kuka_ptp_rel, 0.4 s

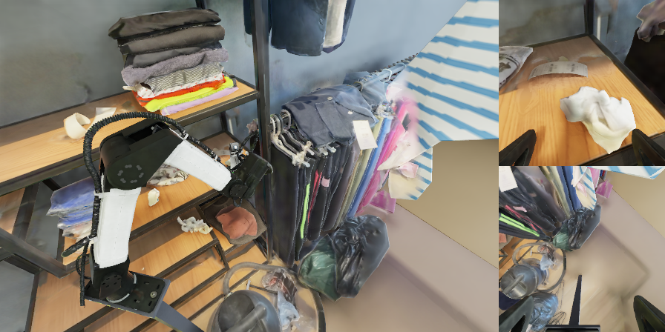R joints -12 77 99 -85 -6 -10, 274 -445 595, 46 0 -89, -1 -100 -1, 94. L joints -41 123 63 11 -61 -41, 428 222 329, 81 45 -37, 46 -89 -7, 94. Camera -85 9 840, 70 21 -68, 21 -97 -9

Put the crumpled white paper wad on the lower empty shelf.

L: PTP_REL {A1 0.18, A2 0.18, A3 0.03, A4 0.13, A5 0.22, A6 -0.05}
L: GRIP(94.0)
